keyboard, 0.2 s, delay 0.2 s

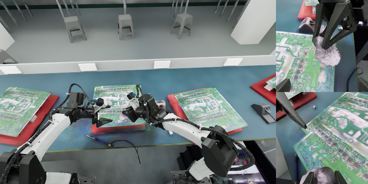R -72 637 385, -82 46 35, 52 31 80, 26. L -159 621 361, 87 43 22, 24 0 -97, 87. Camera 830, 0 77 64, 100 0 0

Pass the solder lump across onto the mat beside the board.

R> x26
